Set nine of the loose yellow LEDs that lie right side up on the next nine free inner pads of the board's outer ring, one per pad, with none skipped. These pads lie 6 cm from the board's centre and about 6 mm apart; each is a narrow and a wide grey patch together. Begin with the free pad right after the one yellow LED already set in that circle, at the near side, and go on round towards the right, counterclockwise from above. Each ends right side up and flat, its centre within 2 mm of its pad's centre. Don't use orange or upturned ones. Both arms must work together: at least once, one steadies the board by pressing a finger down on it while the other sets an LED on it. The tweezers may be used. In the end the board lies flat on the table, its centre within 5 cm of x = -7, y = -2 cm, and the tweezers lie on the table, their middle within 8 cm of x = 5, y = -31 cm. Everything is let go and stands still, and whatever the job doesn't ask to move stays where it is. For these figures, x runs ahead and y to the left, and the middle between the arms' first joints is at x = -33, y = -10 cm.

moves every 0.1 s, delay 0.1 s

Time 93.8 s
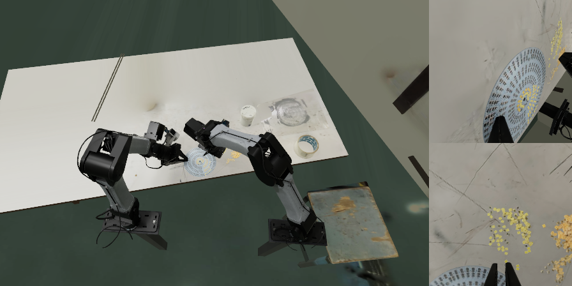C562 R504748375517593532586502450010 L473750365572569506569428501000

R504510498499500499500
R504509498
R504508498
R503510497
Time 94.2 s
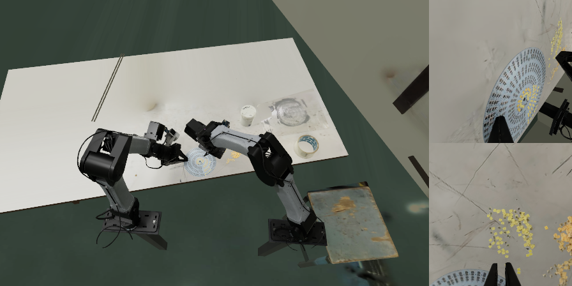C562 R504749376517593533586502449010 L473750365572569506569428501000

R504510496498500498500
R504511496498500497500
R505512495497500497500
R505512495497500497500
R505512495497500497500
R505512495497500497500
R505512495497500497500
R505512495497500497500
R505512495497500497500
R505511495498500497500
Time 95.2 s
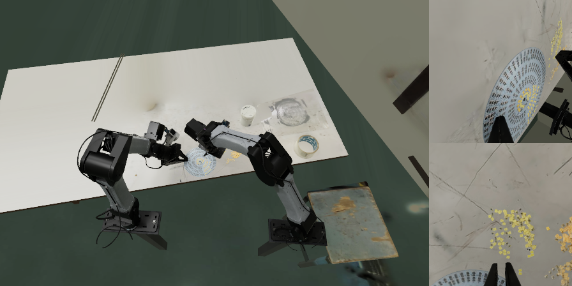C562 R504750376517593533586502449010 L473750365572569506569428501000

R504509496498500498500
R502504498
hold
hold
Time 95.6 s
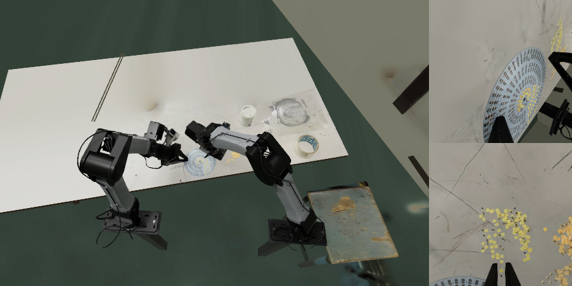C562 R506752375519593531586500449010 L473750365572569506569428501000

hold
R499500500500500500495
R499500500500500500495
R500500500500500500495
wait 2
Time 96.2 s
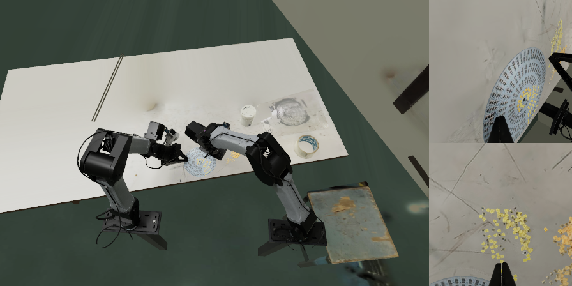C562 R506752375519593531586500449003 L473750365572569506569428501000

hold
R500500500500500500506
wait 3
R497487502502500502500
R495474504505500505500
R493464506507500507500
R492454507508500509500
R490456492506500506500
R490464475503501503500
R492474469501502500500
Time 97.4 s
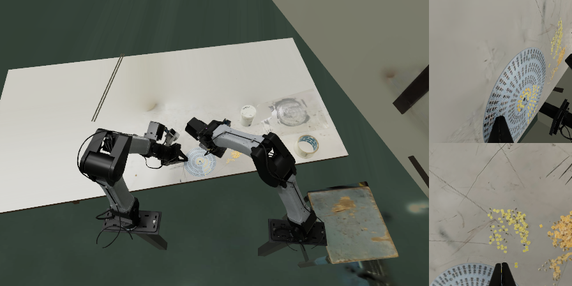C562 R504744374515593534586504449003 L473750365572569506569428501000

R491483462499502498500
R495487463499503497500
R498489466499504498500
R500489476500503499500
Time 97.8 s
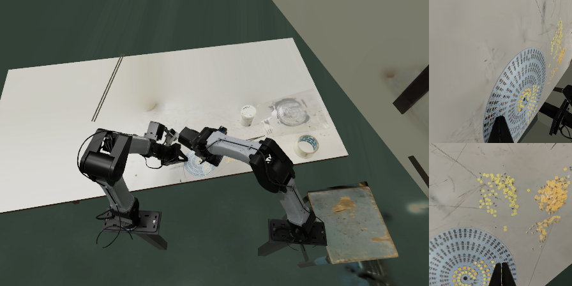C562 R501744362519593530586498449003 L473750365572569506569428501000

R500494484501503500500
R498497490502503502500
R496500492503502502500
R495499493503501502500
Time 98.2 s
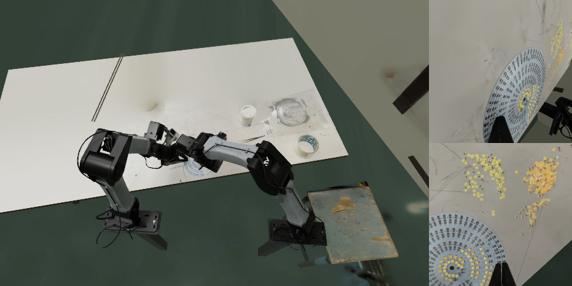C562 R502746357523593528585495447003 L473750365572569506569428501000

R493499496503501503500
R494501499503501503500
R495503499503501503500
R496505499503500502500
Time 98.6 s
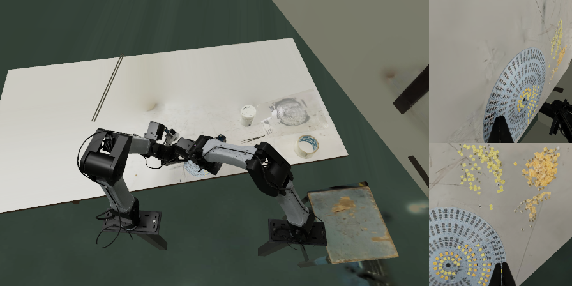C562 R501747356522593529585497447003 L473750365572569506569428501000

R496506499502500502500
R495505499502500502500
R495504500
R496503499
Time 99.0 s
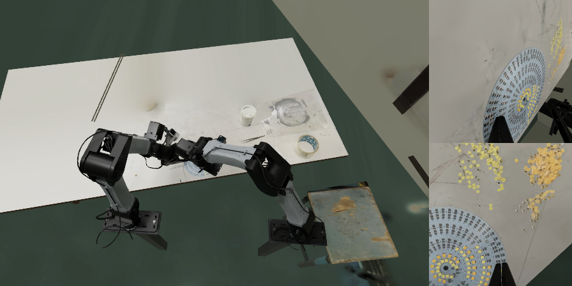C562 R501749356521593529585498447003 L473750365572569506569428501000

R497502499
R497501498
R497500498
R498500498
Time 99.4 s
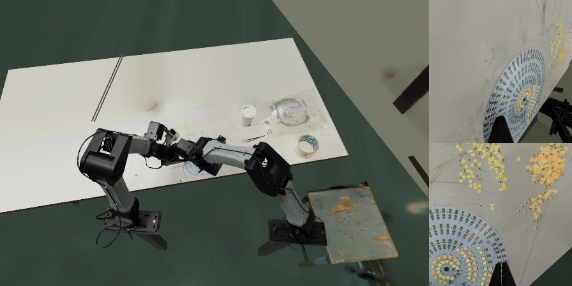C562 R501749356521593529585498447003 L473750365572569506569428501000

R498500499
hold
R499498501
R499498501
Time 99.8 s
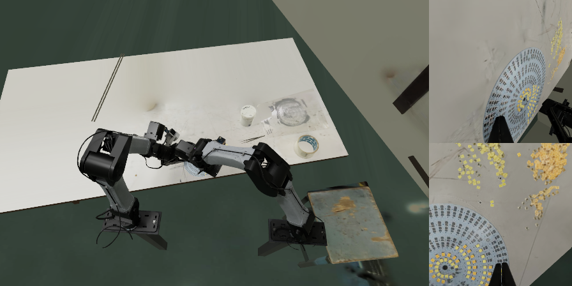C562 R500750356520593530585499447003 L473750365572569506569428501000

R500498501
R500498501
R500498501
R500498501
R500498501
R500498501
R500500500
R499502499
R499503499
R499504498
R500505499
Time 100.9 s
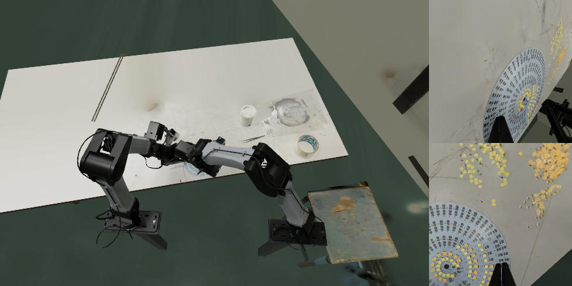C562 R500750356520593530585499447003 L473750365572569506569428501000

R500505500
R500505500
R500505500
R501505500
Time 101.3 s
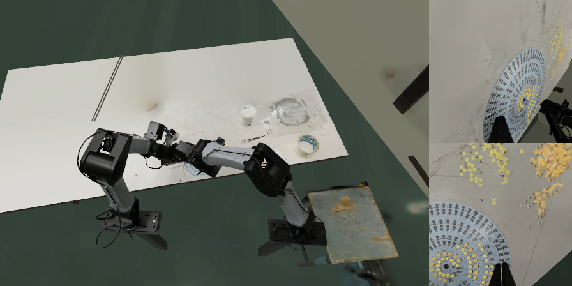C562 R500750356519593531585500447003 L473750365572569506569428501000

R501504500
R501505499
R501504499
R501504499
R501504500
R501504500
R501503499
hold
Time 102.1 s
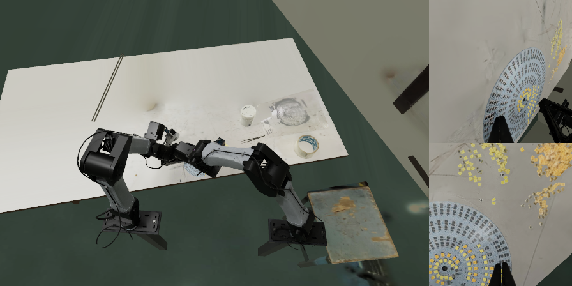C562 R500751356520593530585499447003 L473750365572569506569428501000

hold
hold
hold
R500499500500500501522
R500498500500500501522
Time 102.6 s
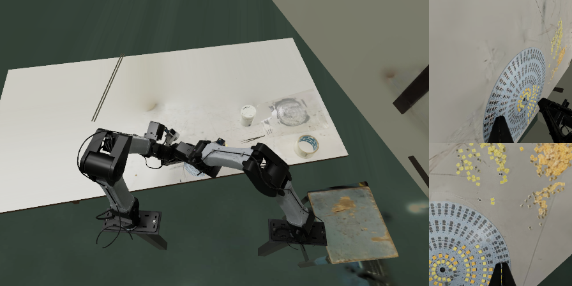C562 R500751356520593530585499447011 L473750365572569506569428501000

R496485502502500504514
R492472504504500508500
R490463505505500510500
R489455506506500512500
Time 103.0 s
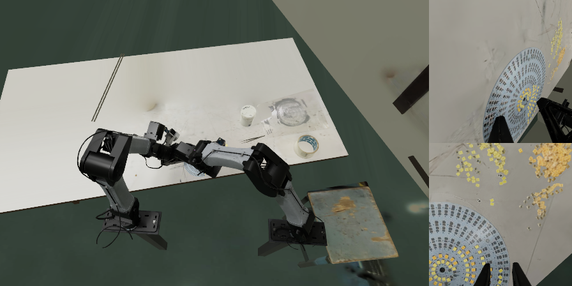C562 R500749356519593532585501447024 L473750365572569506569428501000

R494462510504498508500
R500472515502496504500
R506482521500494500500
R510484527499492499500
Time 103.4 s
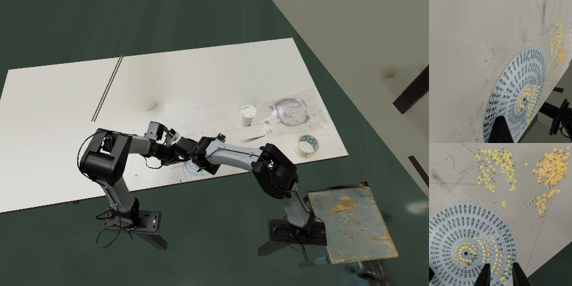C562 R499743358514593535586506449024 L473750365572569506569428501000

R513487530498491498500
R513490530498490497500
R510495526497490496500
R507499522497489496500
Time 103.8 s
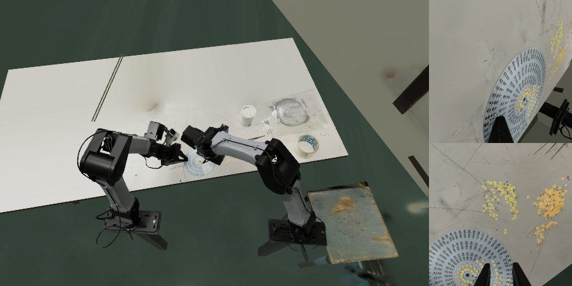C562 R504741367515593535589503454024 L473750365572569506569428501000

R507506515497492497500
R507508510498494498500
R505508508499496500500
R505508506
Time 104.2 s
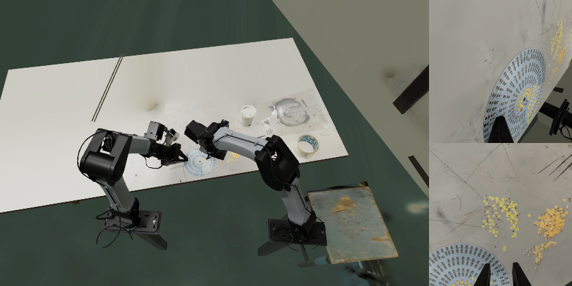C562 R506743371516593534591499460024 L473750365572569506569428501000

R504508505
R503507505
R502508505
R502507504
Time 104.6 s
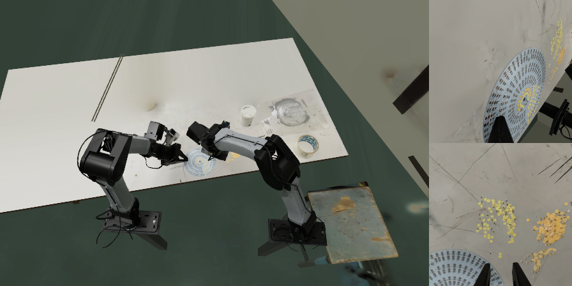C562 R507746371517593534592498461024 L473750365572569506569428501000

R501505504
R500504504
R500502504
R500502504
